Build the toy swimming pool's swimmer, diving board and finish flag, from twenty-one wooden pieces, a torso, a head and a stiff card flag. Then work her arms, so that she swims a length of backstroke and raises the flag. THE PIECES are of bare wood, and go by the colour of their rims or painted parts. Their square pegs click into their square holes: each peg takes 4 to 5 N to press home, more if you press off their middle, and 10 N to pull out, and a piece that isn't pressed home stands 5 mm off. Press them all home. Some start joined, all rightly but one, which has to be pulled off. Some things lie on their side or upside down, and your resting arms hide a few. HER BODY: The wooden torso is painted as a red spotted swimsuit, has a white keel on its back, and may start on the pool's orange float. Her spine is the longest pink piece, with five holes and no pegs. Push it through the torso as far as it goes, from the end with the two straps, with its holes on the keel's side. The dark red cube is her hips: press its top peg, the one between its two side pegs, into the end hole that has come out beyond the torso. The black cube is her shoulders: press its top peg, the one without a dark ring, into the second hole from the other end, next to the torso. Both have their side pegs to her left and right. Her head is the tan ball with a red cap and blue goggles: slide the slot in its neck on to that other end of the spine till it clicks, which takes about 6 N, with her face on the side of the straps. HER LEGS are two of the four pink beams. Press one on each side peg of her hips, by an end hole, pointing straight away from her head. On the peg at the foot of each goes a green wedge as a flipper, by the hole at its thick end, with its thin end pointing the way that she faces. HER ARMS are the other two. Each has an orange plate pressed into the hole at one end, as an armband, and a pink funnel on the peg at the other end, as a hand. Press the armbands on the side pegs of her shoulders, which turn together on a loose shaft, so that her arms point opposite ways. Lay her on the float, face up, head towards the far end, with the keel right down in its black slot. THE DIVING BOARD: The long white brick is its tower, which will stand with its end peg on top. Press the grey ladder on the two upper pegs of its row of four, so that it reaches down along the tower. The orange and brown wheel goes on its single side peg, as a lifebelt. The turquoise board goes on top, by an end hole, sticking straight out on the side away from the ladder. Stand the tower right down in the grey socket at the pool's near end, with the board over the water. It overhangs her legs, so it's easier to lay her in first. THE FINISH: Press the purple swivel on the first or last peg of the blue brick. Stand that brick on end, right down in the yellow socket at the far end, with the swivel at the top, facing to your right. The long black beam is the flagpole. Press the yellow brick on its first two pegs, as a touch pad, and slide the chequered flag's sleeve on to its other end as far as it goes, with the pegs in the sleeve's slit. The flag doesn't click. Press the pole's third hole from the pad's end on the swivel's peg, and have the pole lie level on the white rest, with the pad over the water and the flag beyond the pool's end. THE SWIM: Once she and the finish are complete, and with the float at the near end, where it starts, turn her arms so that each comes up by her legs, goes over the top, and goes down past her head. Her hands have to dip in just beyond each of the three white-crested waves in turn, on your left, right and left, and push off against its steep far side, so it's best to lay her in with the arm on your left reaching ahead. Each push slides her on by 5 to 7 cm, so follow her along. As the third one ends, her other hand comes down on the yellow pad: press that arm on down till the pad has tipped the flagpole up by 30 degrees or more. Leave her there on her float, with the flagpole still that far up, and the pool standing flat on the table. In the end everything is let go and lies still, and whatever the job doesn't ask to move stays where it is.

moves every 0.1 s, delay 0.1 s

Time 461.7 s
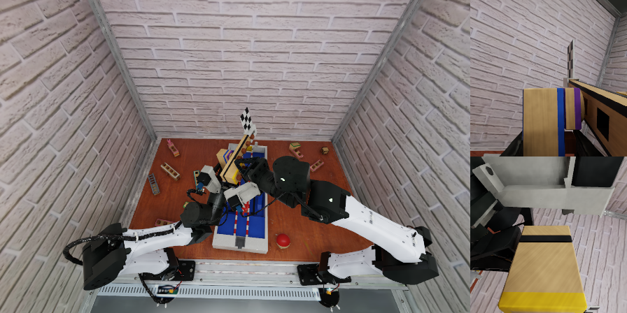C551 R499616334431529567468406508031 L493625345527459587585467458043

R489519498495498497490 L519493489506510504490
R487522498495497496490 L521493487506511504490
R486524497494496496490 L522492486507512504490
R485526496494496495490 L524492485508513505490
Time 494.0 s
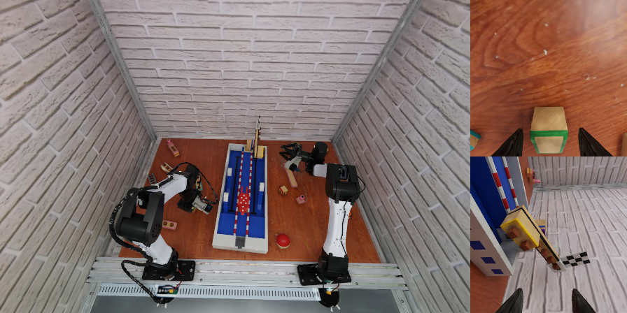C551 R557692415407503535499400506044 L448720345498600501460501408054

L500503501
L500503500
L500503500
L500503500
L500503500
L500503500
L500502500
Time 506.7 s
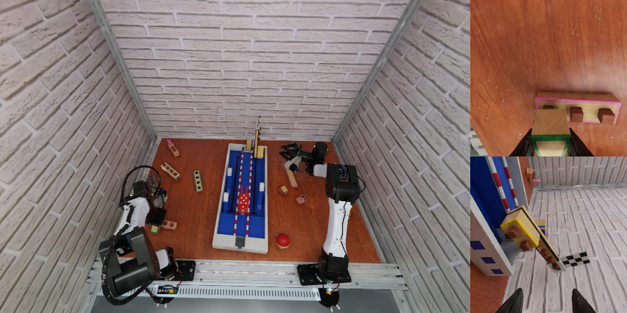C551 R558692415407503535499400506044 L412714327492600505598508483031

L494507510492501493490
L497503505494501495490
L499501503497501497490
L502501499499501498490
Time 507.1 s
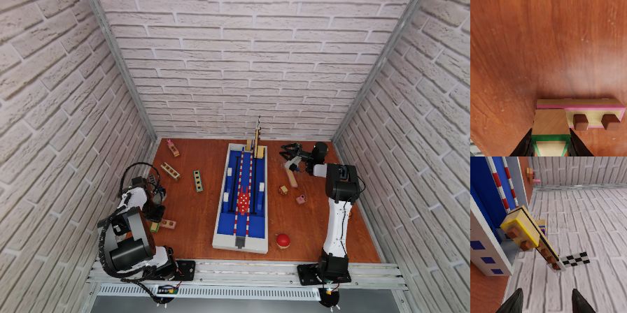C551 R558692415407503535499400506044 L411717329497600497598503482031

L503502496
L504503495499501497490
L505505494498501497490
L506508492497501497490
L506508492497501497490
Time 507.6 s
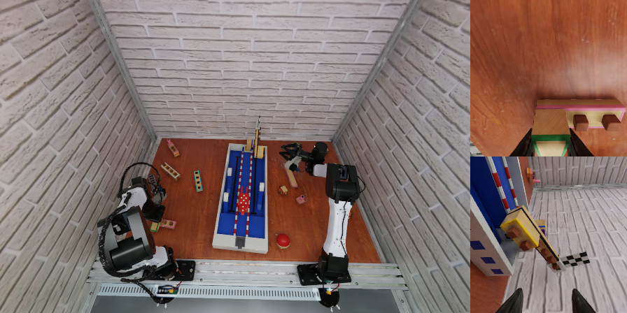C551 R558692415407503535499400506044 L411717329497600498598503483031

L506509491496501497490
L507511489496501496490
L508511488495501496490
L508512488495501496490
L508512488495501496490
L508512488495501496490
L508512488495501496490
L508512488495501496490
L508512488495501496490
L508512488495501496490
L508512488495501496490
L508512488495501496490
L505508492497501497490
L503504495498500498490
L502498498499500499490
L500492500500500500490
L500487500
L500481501
L500482501
L500485501
L501489499
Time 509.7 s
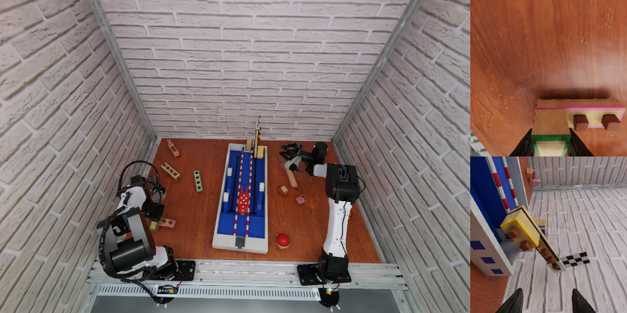C551 R558692415407503535499400506044 L410714330496600498598503483031

L501491499
L501491500
L500491500
L500491501
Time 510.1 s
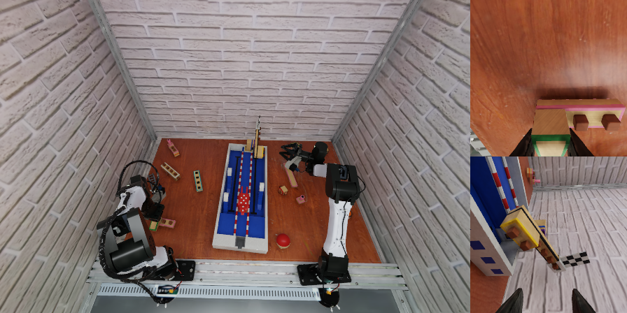C551 R558692415407503535499400506044 L410714329497600497598503483031

L500491501
L500491501
L500491501
L500491501
L500492501
L501495500
L501498499
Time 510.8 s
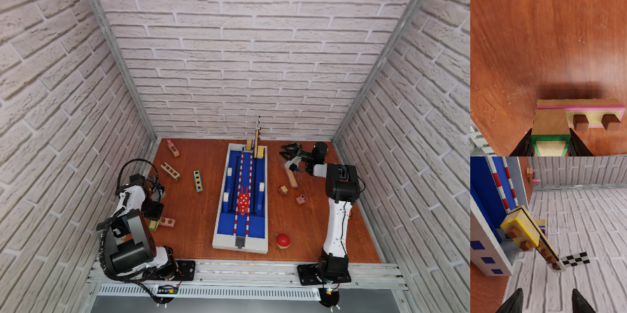C551 R558692415407503535499400506044 L410712330496600498598503483031

hold
hold
hold
hold
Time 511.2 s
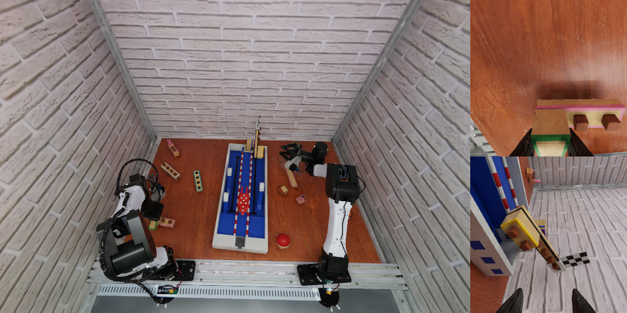C551 R558692415407503535499400506044 L410712329497600498598503483031

R504501492493505500500 L504484500501505500490
R509503483485510500500 L508468500501509500490
R514505472476516500500 L518457498501520500490
R518504469472520498500 L528457493499530499490
R520507468469522496500 L536468486495537499490
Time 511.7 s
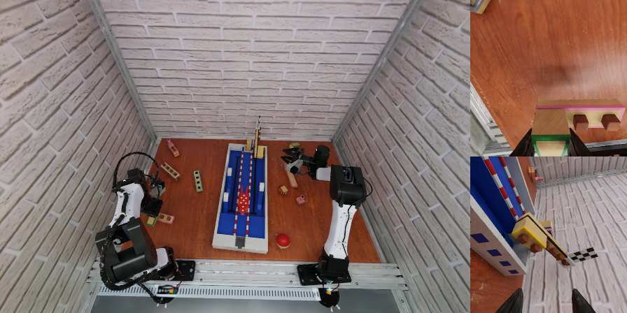C551 R560693406411510544502403525044 L414699332494600504595507469031

R521514468466523495500 L538476482493540498490
R521521466464523493500 L537483482494541499490
R522527463461522492500 L535486484495541499490
R522530460459521490500 L534490486496541500490
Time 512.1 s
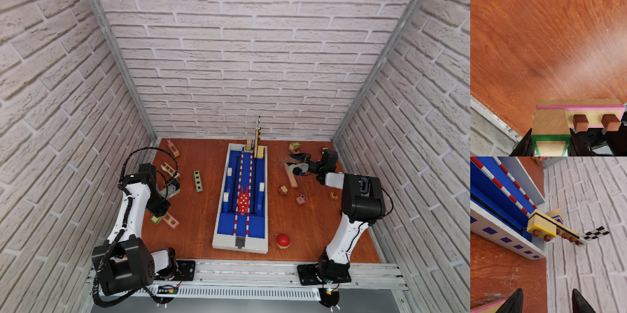C551 R566691396423529557506414551044 L426692327496600503574505433031

R523531457458520489500 L534493488497541500490
R523533452457519487500 L533498490497540500490
R522535448456518486500 L532501490498540500490
R522534445455516484500 L532506491498540501490
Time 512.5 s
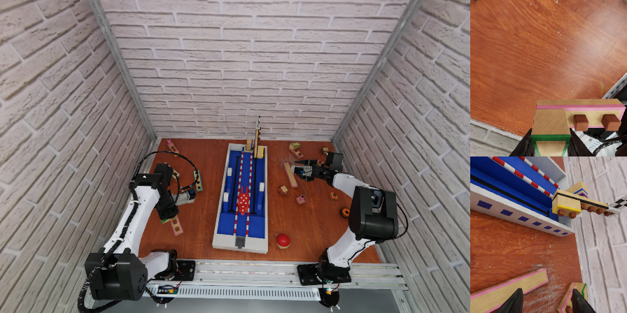C551 R572695384438556555510436576044 L437690324497600503539504408031

R523528446456515483500 L532510491498540501490
R522522446457513482500 L531518490498540501490
R522520443458512482500 L530523491498540501490
R518518445461509483500 L531529493499539501490
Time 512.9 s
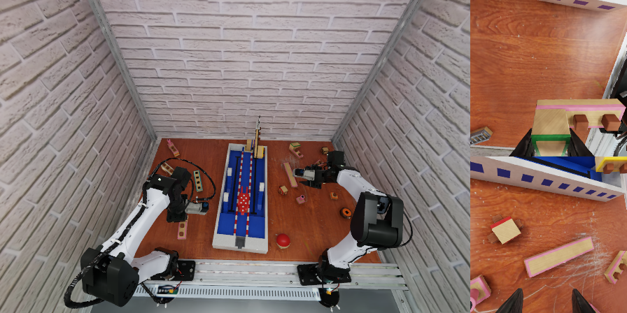C551 R580700372457582537515466593044 L448692321497600503497503400031

R514516448464507485500 L532531496500539500490
R510515456471504488500 L529536498499535500490
R508516464475503490500 L525538500499531500490
R504518471480501493500 L520537501500524500490
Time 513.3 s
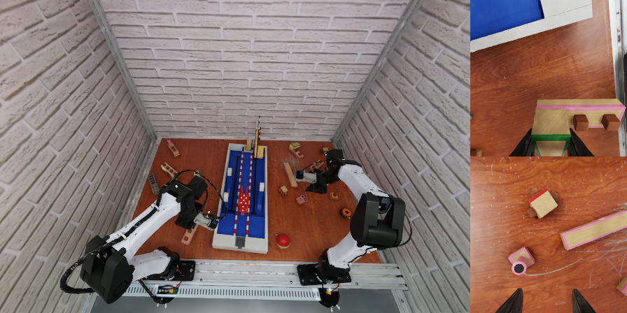C551 R584702362470593518519487597044 L457701318498600502461501408031

R501516479484500495500 L516535501501519500490
R499514484487500497500 L511531502501513500490
R499513487489500498500 L507528502500508500490
R497514489491499499500 L503524502500505500490
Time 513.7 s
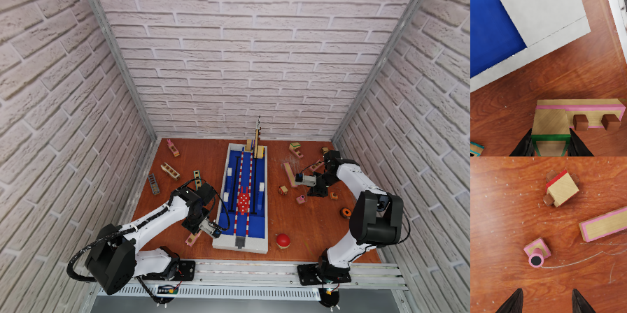C551 R585704358474596510520495598044 L461709318499600503447502415031

R496515491492499499500 L502522500500503500490
R495515491493499500500 L501519499
R495517491493499500500 L500517498
R495518491493499500500 L500516498
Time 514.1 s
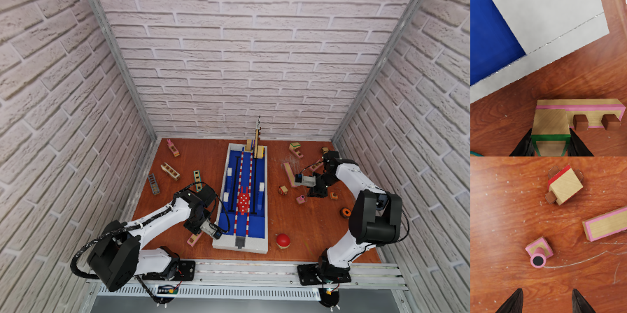C551 R585705358474596509520496598044 L462713319500600505446504416031

R495519491493499500500 L499515497
R495517491493499500500 L498513496498502501490
R495515491493499500500 L498511496498502501490
R496514491493498500500 L498510495497502501490
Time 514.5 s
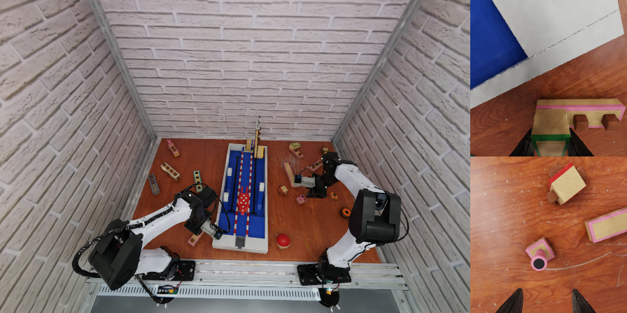C551 R585706358475596509521496598044 L462714319500600505446505416031

R496514491493498501500 L498509495497501502490
R496514491493498501500 L497509495497501502490
R496513491493498501500 L497509495497501502490
R496512491494498500500 L497509495497501501490
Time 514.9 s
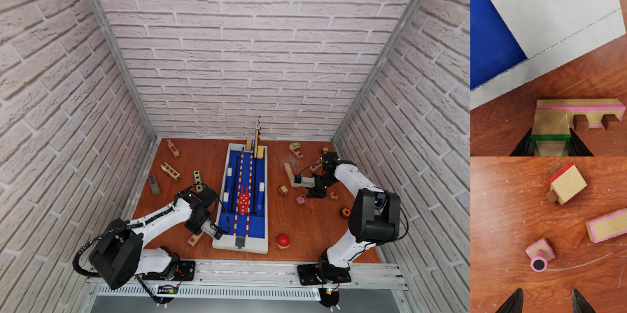C551 R585707358475596508521497598044 L462714319500600505445505416031

R496512491494498500500 L497509495497501501490
R496512491494498501500 L498509495497501502490
R496512490494498501500 L498509494497501502490
R496512490494498501500 L498509494497501501490
R496512490493498501500 L497508495
R496511490494498501500 L498508495
R496511491494498501500 L498508495
R496511491494498501500 L498508494
R496511491494498501500 L498508495
R496511491494498501500 L498508495
R496511491494498501500 L498508495
R496511491494498501500 L498508495
R496511490494498501500 L498508494
R496510491494498501500 L498507495
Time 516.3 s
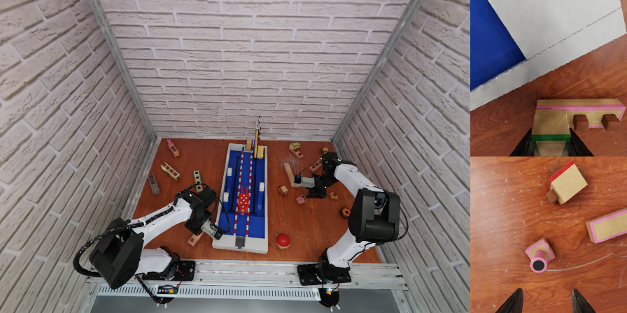C551 R585708357474596507521498598044 L462715319500600505445504417031

R496507493496499500500 L499505496
R496504495497499500500 L500504497
R497504495497499500500 L500503497
R498504495497499500500 L500503497
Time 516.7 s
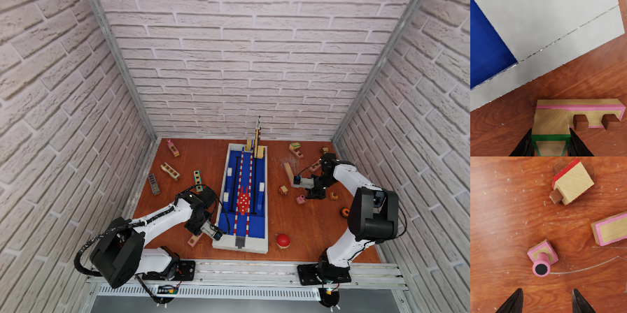C551 R584709357474596506520499598044 L462716319499600504445503417031

R498504495497499500500 L499503497
R498504495497499500500 L499503497
R495509495497498500500 L499503497
R492514495497498499500 L500503497
R492518496497498499500 L500503497
R495517498 L500503497
R498514501 L500503497
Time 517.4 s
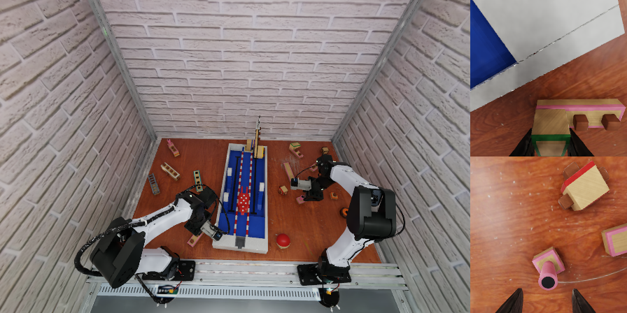C551 R582713356474597503517502598044 L461716319499600504445503417031

R500510501 L500503497
R499509501 L500503498
R499510500 L500503498
R498512500 L500502498
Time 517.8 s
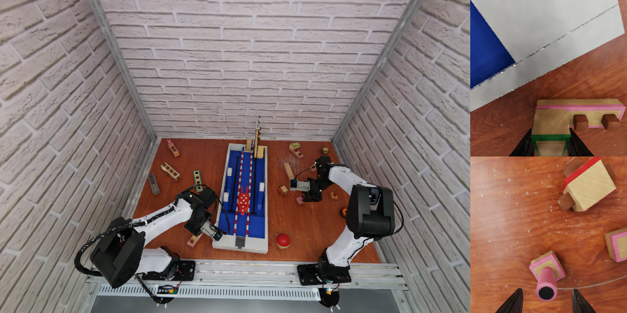C551 R582715356474597504518501598044 L461716319499600504445503417031

R498513499 L500502498
R498510500 L500502498
R499506500 L500502498
R499503500 L500502498
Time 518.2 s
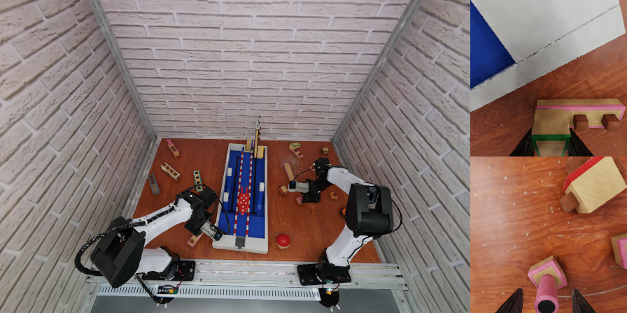C551 R582717356475597503518501598044 L461716319499600504445503417031

R499503499 L500502498
R499503498 L500502498
R500503498 L500501498
R500503498 L501501498
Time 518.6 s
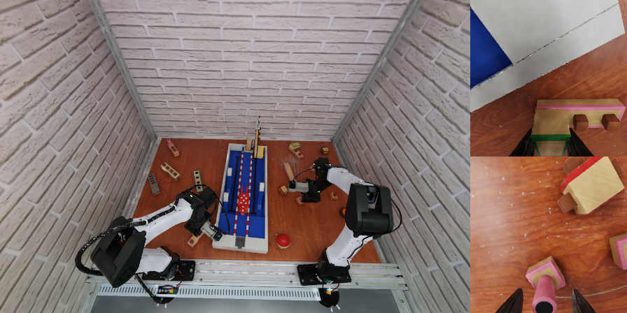C551 R582717356475597504518501598044 L461716318499600503444502417031

R500503498
R500503498
R500503498
R500503498
R500503498
R499502498
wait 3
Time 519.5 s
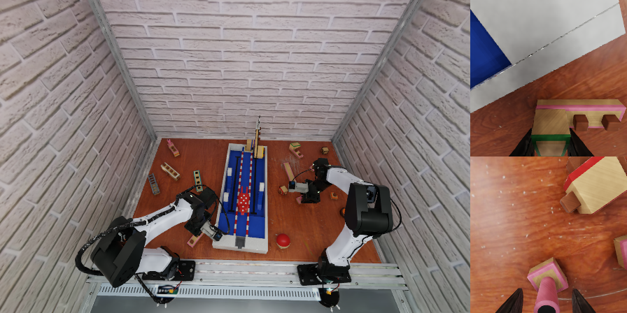C551 R581718356475597503518502598044 L461717318499600503444502417031

hold
R500500500500500500460
R500500500500500500460
R500500500500500500477
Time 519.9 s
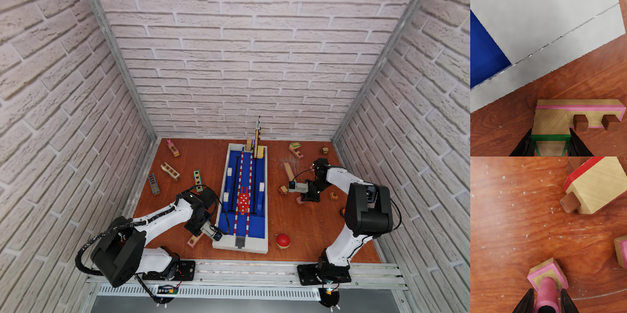C551 R581718356475597503518502598017 L461717318499600503444502417031

R500500500500500500484
R500500500500500500484
R500500500500500500484
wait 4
L500500499500500500521
L500500499500500500521
L500500500500500500519
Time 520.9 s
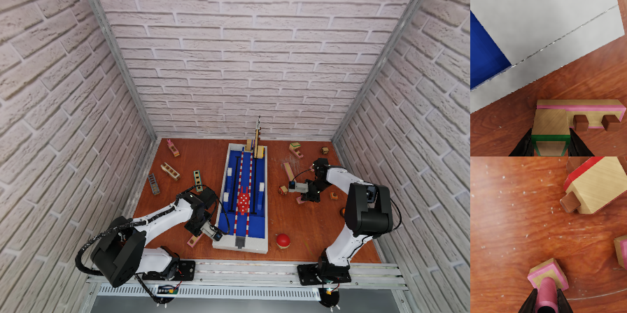C551 R581718356475597503518502598017 L461717317500600501444501417050

L499497504
L499497506503500502500
L498497507503500502500
R501482501500501500490 L498489507503500502500
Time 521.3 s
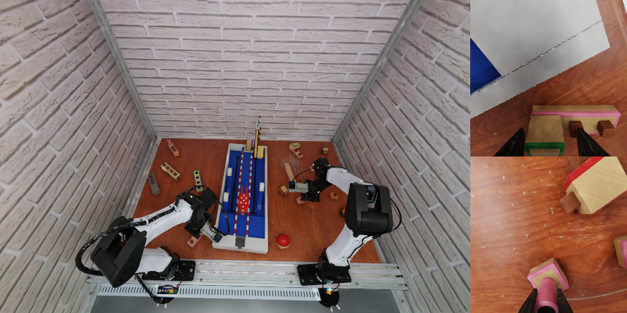C551 R581718356475597503518502598017 L462717316501600500445501417051

R501464502 L498481507503500502500
R509451516502512501490 L498472507504500502500
R516442529505521502490 L499464509505500502500
R524447538507531503490 L499464508505500502500
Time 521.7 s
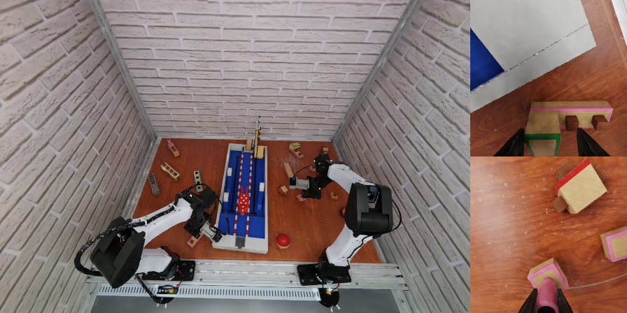C551 R582710360475597505524501597017 L462713317501600500445500417051

R528455540507537505490 L497466506504500502500
R529467542506541506490 L496471504503500503500
R528475545506542507490 L496472504503500503500
R528484548506542508490 L496474505503500503500
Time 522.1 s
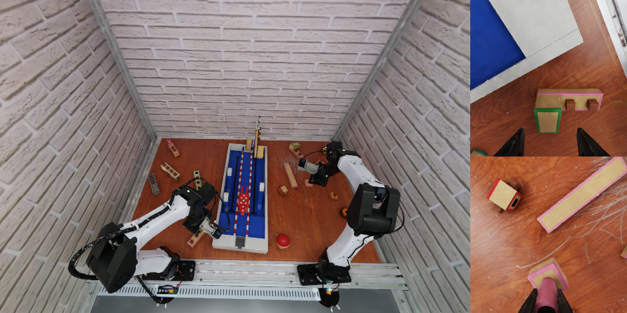C551 R591699373478595520558496581017 L462706317501600500445500416051

R530488551507543507490 L497476506504501502500
R532492555509543506490 L497478506504501502500
R534493557511543505490 L497478506505501502500
R533497554511539504490 L497479506505501502500
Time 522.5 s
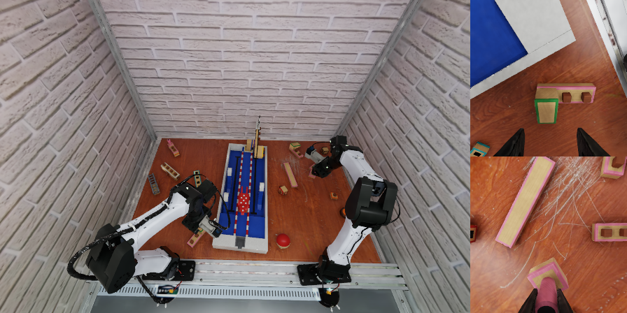C551 R598700385483594531585499552017 L462702317500600499445499416051

R532498550511536503490 L497480506505501501500
R527499543510529502490 L497482506505501501500
R524500538510524501490 L497483507505501501500
R520500531510518500490 L498483507505501501500
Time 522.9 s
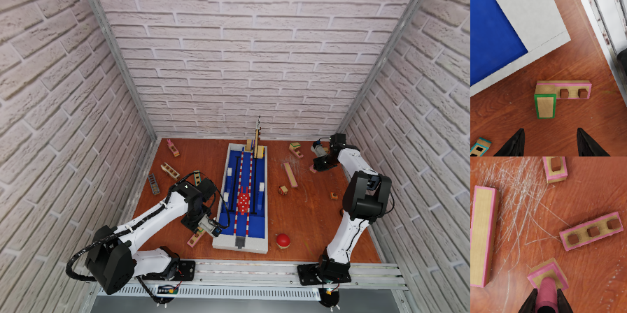C551 R604704395490592537597500525017 L462699316500600499445499416051

R518500527509513499490 L498483508505500501500
R515499523509509499490 L498484508505501501500
R513500519507506499490 L498485508505501501500
R511500516507504499490 L498486507505501501500
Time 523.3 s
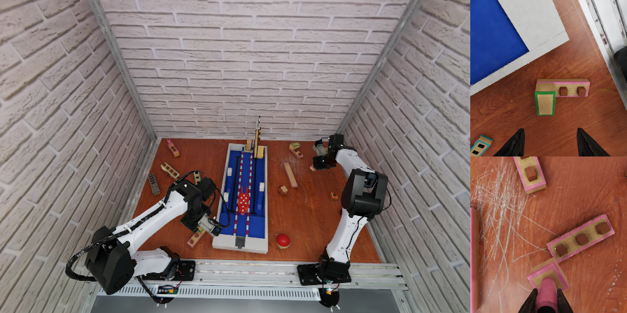C551 R606707399494591541599500516017 L462698316500600499445499416051

R510500514506503499490 L498487507505501501500
R510500512505502498490 L498486508506501501500
R510501511505502498490 L498486508506501501500
R510500509504502498490 L499486509506501501500
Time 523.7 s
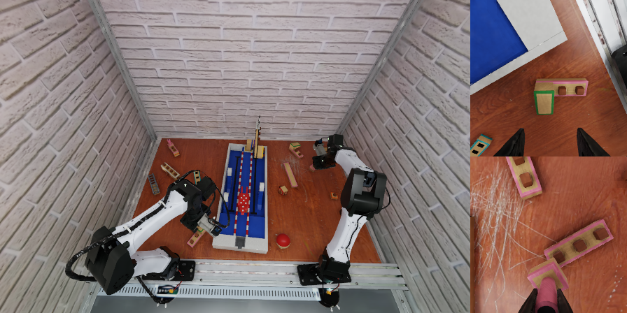C551 R606709401494590542599500515017 L462697316500600498445498416051

R509498509504502499490 L498487508506501501500
R509497508504502499490 L498488508506501501500
R509496508504502499490 L498489508506501501500
R509496508504502499490 L498489508506501501500
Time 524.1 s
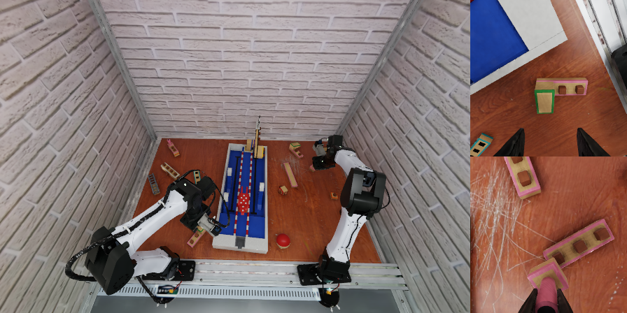C551 R606709401494590542599500514017 L462697316500600498445498416051

R509496508504501499490 L498489508506501501500
R509496508504501499490 L498489508506501501500
R508496508504501499490 L498489508506501501500
R508496508504501499490 L498490508505500501500
R508496508504501499490 L497494506504500502500
R508496508504501499490 L497498503502500502500
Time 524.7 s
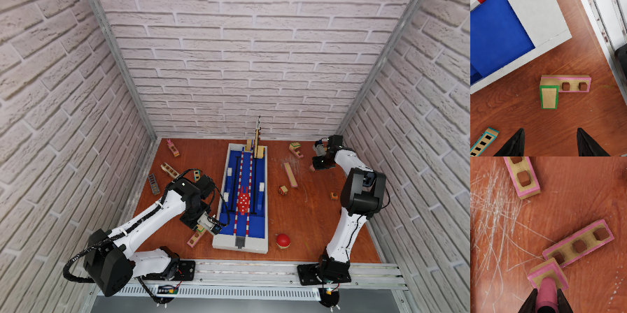C551 R606709401494590542599500514017 L462694318501600502445502416051

R508496508504501499490 L497500502
R507496508504501499490 L498500502
R505496506503501499490 L498500502
R502497504 L498500502
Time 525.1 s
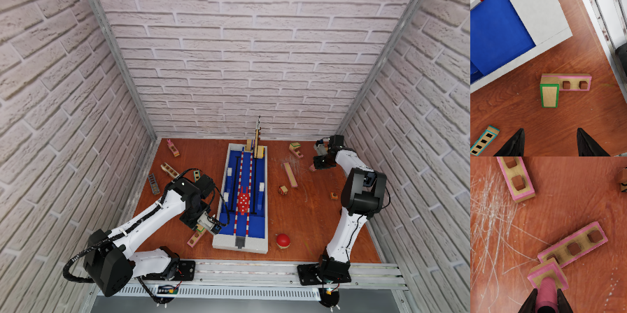C551 R608709402495589545599499513017 L462694318500600502445502416051

R501497503 L498500502
R501498502 L498500502
R501498502 L498500502
R501498502
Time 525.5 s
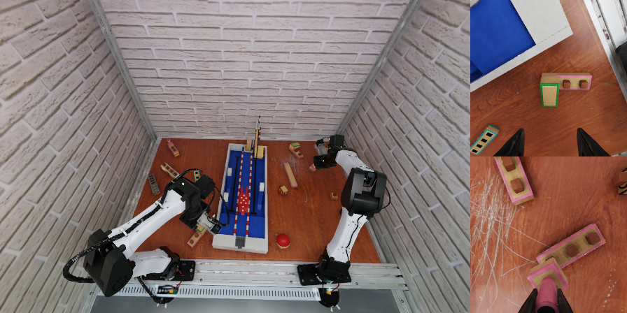C551 R608709402495589545599498513017 L462694318499600503445502416051

R501498502
R501498502
R501498502
R501498502
R501498502
R501498502
R501501502
R501504503500500498490
R501506503
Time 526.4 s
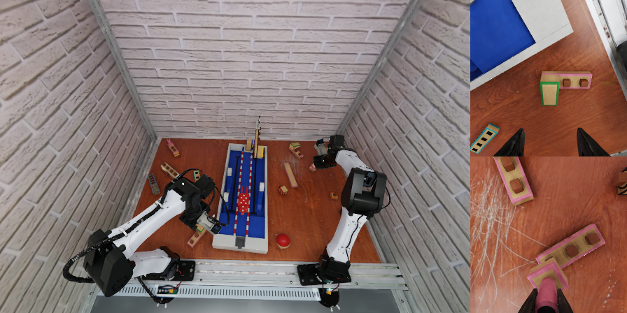C551 R609709403496589545599498513017 L461694318499600503445502416051

R500504502
R500501502
R500499502
R500498502
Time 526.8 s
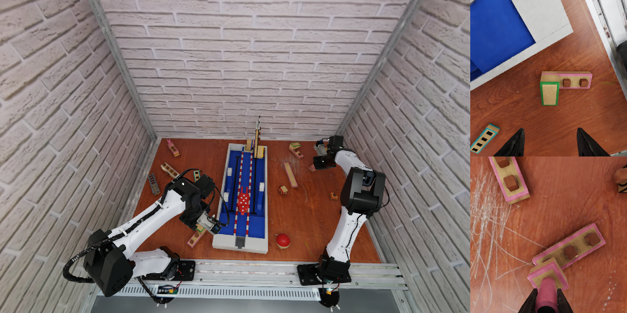C551 R609711403497589545599497512017 L461694318499600503445502417051

R499498502
R499498501
R499498501
R499498501
R499498501
R499498501
R500498501
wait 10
R499499501501499499490
R497499502
R498499501
R497499500
R497500500
R497500500
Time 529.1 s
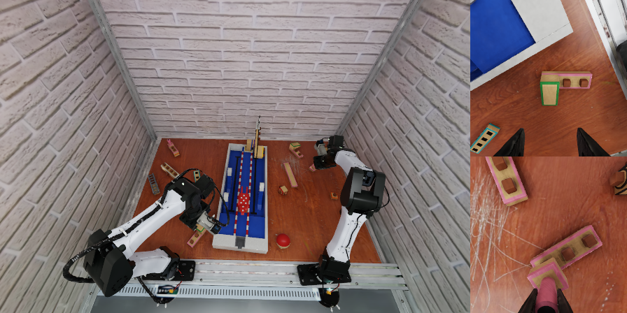C551 R609710404498589545599496512017 L461694318499600503445502417051

R497500500
R497500500
R497500500
R497500500
R497500500
R498500499
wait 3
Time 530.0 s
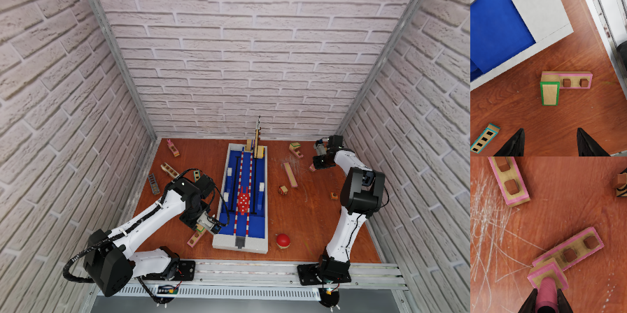C551 R609711404498589545599496513017 L461694318499600503445502417051

R499500498
R499500498
R499500498
R499500498
R499500498
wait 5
R500498500
R500498500
R500498500
R500498500
R500498500
R500497501
R500497501
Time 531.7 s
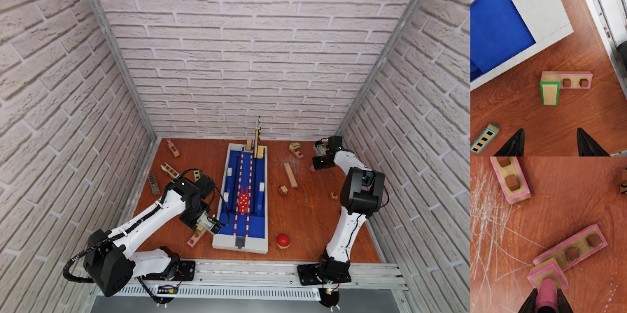C551 R608711403498589545599496513017 L461694318499600503445502417051

R500497501
R500497501
R500497501
R500497501
R500497501
R501497501
R500497501
R501497501
R500497501
R500497501
R501499501
R501500502
R500502502
R500503501
R500505500
R500507499
R500507499
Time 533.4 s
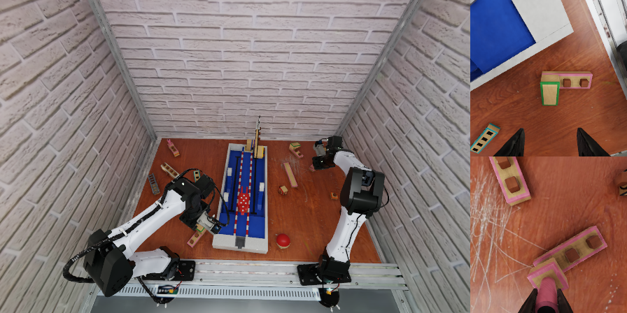C551 R608712403498589545599496513017 L461694318499600503445502417051

R500506499499500501490
R500506498
R500506498
R500506498
R500506498
R500506498
R500506498
R500506498
R500506498
R500506498
R500506498
R499506499
R499505499
R499505499
R499505499
R499505499
R499505499
R499505499
R499505499
R498505499
R499505499
R499505499
R499505499
R498505499
R498505499
R499505499
R500507498498500501490
R500508498497500501490
R499509498496500501490
R499509499496500501490
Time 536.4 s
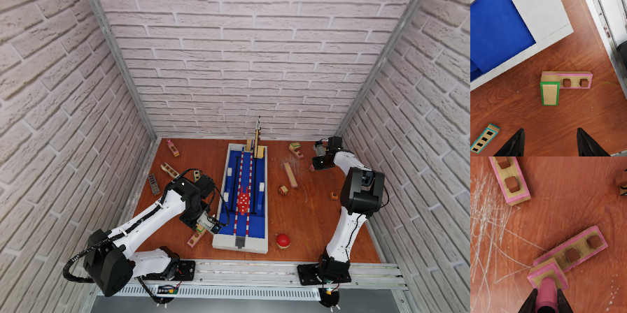C551 R609712404497589546599496513017 L461694318499600503445502417051

R500509500496500501490
R501508501497500501490
R501508502
R500508502
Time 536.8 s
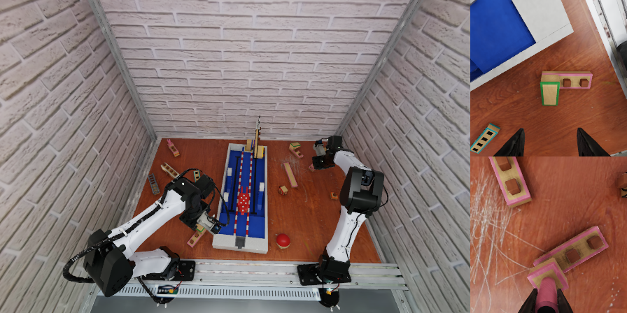C551 R608712404496589546599497514017 L461694318499600503445502417051

R500508502
R501508502
R502508501
R502508501
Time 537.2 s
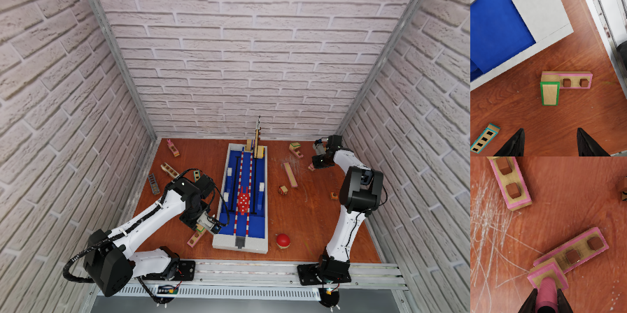C551 R608712406496589546599498514017 L461694318499600503445502417051

R502508501494501499490
R502508502490501500490
R503509502486501500490
R502510499483501500490
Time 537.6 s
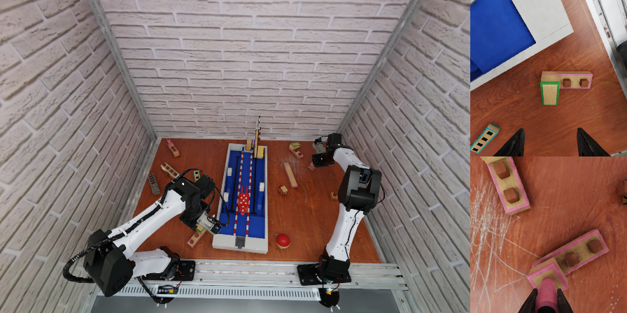C551 R609712408495591541599499514017 L461694318499600503445502417051

R501508495482501500490
R501508493481501500490
R500509489484501499490
R500510486487501498490
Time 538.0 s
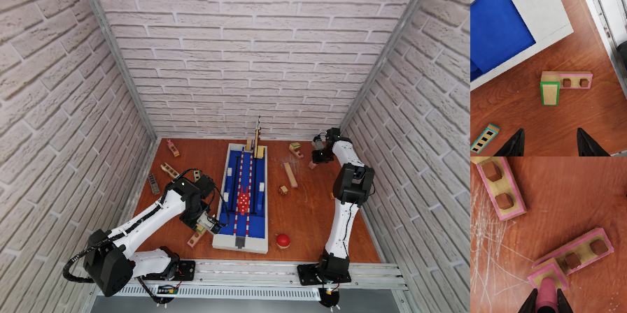C551 R609713411492595530599504514017 L461694318499600503445502417051

R499514479489501498490
R499519475488501498490
R499526472486501498490
R498530470484501498490
